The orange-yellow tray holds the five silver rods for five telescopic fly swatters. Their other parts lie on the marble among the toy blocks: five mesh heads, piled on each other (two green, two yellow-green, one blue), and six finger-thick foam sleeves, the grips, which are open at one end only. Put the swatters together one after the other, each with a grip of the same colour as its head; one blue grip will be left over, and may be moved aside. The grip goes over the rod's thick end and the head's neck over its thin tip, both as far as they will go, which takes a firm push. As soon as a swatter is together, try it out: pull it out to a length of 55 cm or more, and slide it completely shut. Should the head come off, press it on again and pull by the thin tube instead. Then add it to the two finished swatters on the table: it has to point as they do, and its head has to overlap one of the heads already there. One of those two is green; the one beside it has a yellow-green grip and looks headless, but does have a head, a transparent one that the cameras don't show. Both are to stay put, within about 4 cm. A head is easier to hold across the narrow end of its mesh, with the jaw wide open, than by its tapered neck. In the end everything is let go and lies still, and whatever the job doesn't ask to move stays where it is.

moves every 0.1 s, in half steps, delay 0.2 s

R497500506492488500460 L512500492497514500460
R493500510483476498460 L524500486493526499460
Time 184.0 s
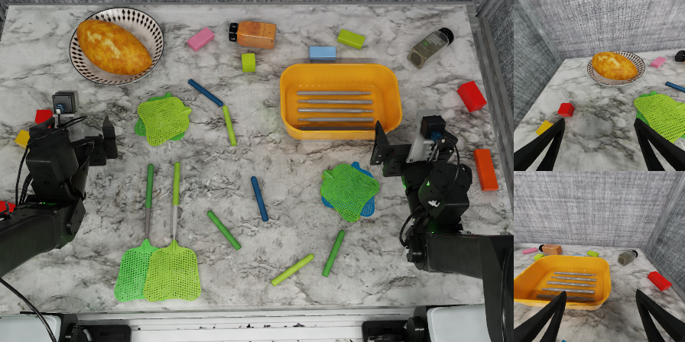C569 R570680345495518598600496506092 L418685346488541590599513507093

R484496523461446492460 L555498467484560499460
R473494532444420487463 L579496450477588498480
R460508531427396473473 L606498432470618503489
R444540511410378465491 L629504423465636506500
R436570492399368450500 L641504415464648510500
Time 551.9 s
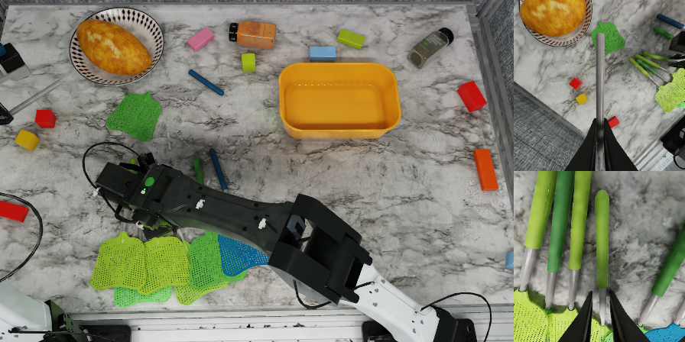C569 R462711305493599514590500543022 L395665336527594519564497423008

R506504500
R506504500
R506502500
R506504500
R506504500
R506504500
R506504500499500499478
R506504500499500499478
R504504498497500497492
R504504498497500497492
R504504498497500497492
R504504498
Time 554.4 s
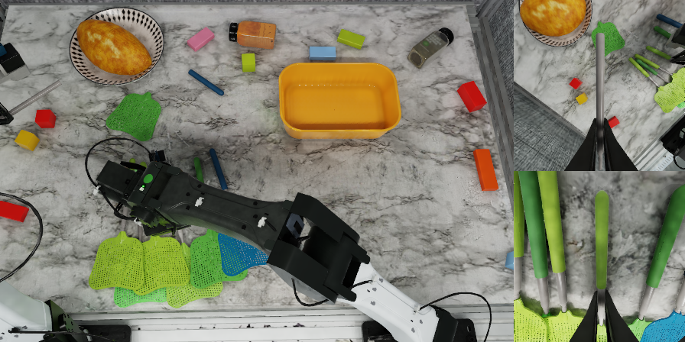C569 R464711305499599512597498523009 L395665336527594519564497423008

R495494506507526504492
R492498506507516504492
R490498507507510504492
R489498506507506504492
R489498506507506504492
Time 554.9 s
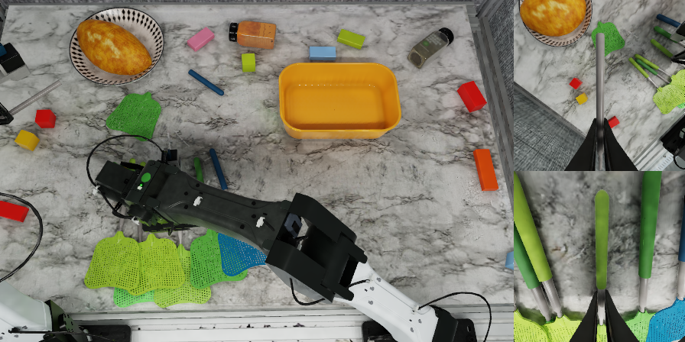C569 R465711305501599512600498509009 L395665336527594519564497423008

R488498508507504504492
R488498508507504504492
R488498508507504504492
R488498508507502504492
R488498508507502504492
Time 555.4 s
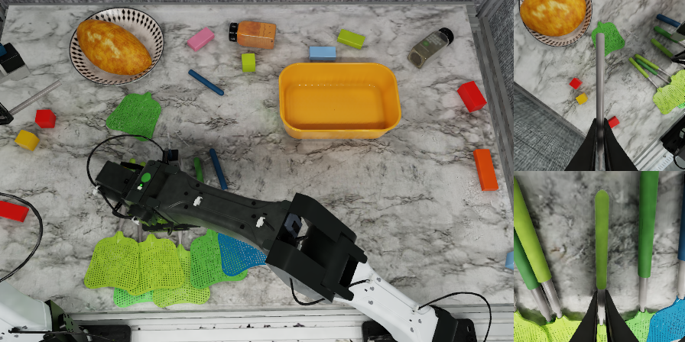C569 R465711305501599512600498507009 L395665336527594519564497423008

R488498508507500504492
R489498509507500504492
R492498509506500503492
R495498509
R496498504
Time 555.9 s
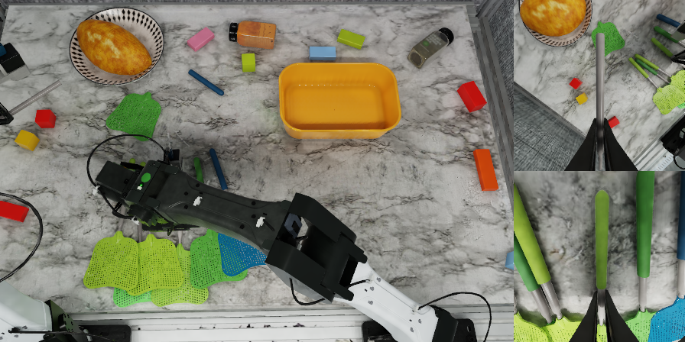C569 R465711305501599513600498506009 L395665336527594519564497423008

R497498503
hold
hold
hold
hold
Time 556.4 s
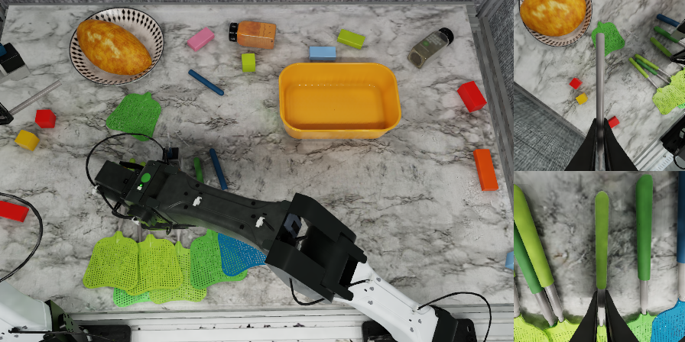C569 R464711306501599515600499505009 L395665336527594519564497423008

R499498499500498500514
R499498499500498500514
R500498497497498500512
R501498490494498500500
R501498487493498502500
R502498489493498502500
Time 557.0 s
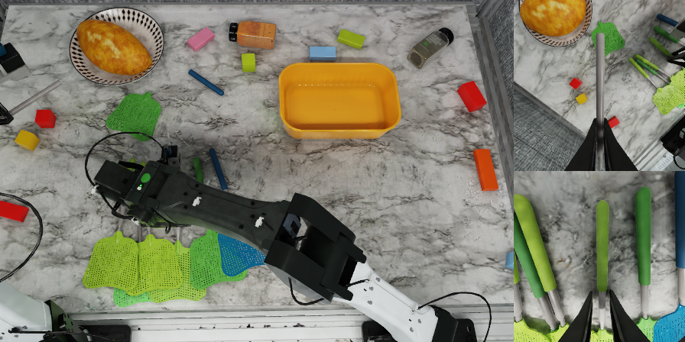C569 R464711308500598518600499505022 L395665336527594519564497423008

R502498489492498500500
R502498489493498502500
R502488489494498500500
R503478491
R514460491496496499500
R525442493497492500500
R551434498501482501500
R576426497503474503500
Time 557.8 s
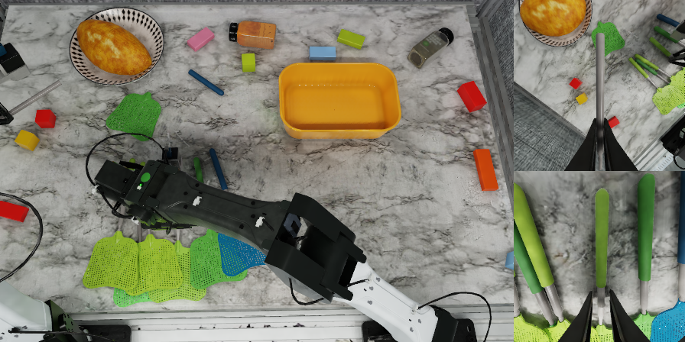C569 R465711306501599513600498507022 L395665336527594519564497423008

R570426504506474508500
R544434517508478512500
R512452519509484514500
R499468513509490511500
R495474509509494508500
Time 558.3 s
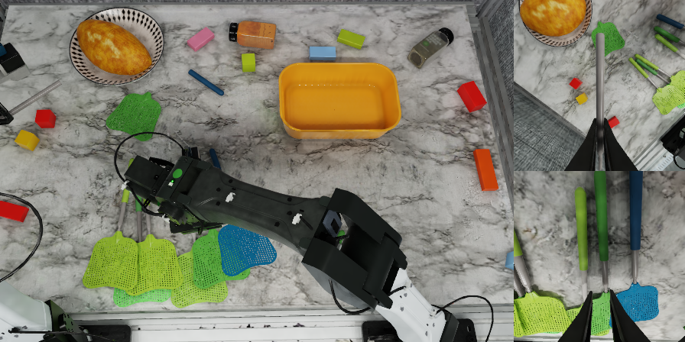C569 R479704304501599511598496520022 L395665336527594519564497423008

R495470509509498508500
R493466510509498508500
R495466512509500508500
R496468510507500507500
R497476509506500505500
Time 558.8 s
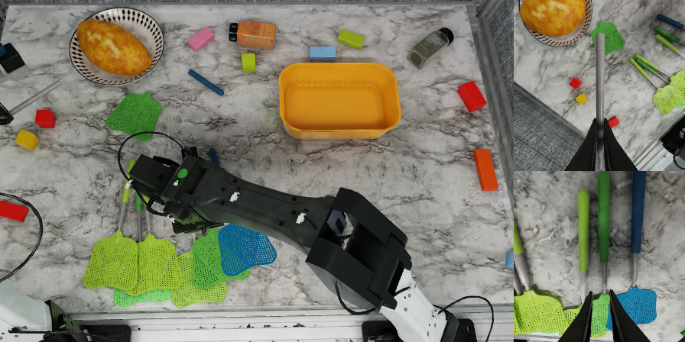C569 R478704304499599512597498523022 L395665336527594519564497423008

R500490506
R503502503
R504506501
R504504501
hold
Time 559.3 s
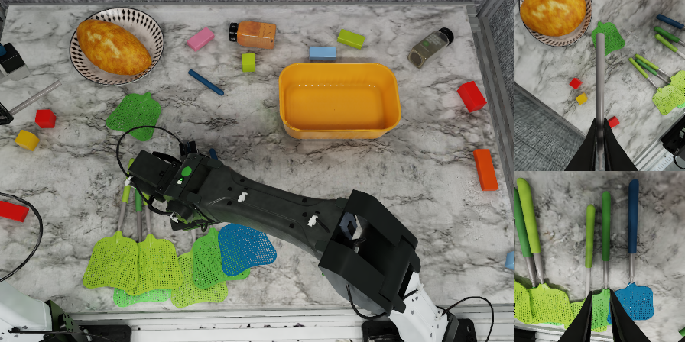C569 R478701305497599514597500523022 L395665336527594519564497423008

hold
R490508499499506499500
R480512501499510499500
R465522500499516499500
R456536500500522497500
R470552494497518494500
R487558488495514493500
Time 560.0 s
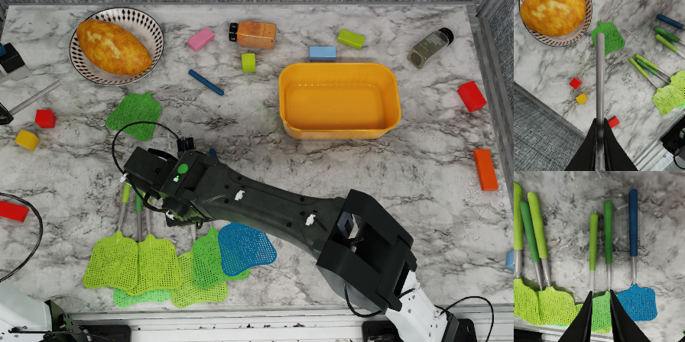C569 R473700307495599516598502518022 L395665336527594519564497423008

R497554492495510493500
R498554496497508494500
R498556496497506494500
R501558493497504494500
R501548493497504494500
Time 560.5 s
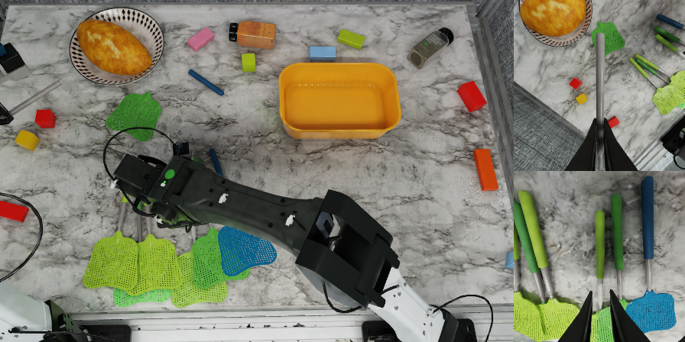C569 R471706306497599516599501513022 L395665336527594519564497423008

R501540493497504494500
R500534494497502494500
R501534493497502494500
R503534491497502494500
R503534491497502494500
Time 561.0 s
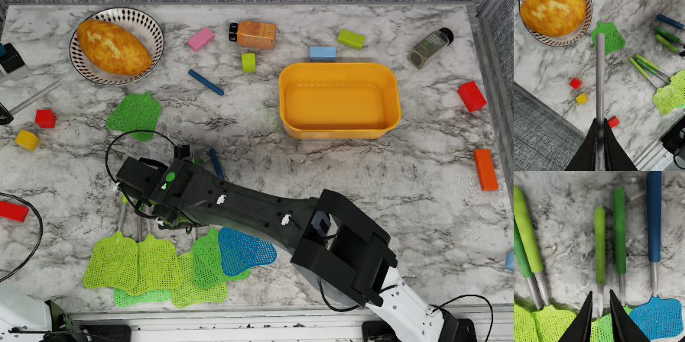C569 R471707306496599516599502513022 L395665336527594519564497423008

R504530493497502494500
R504520493
R501508496
hold
hold
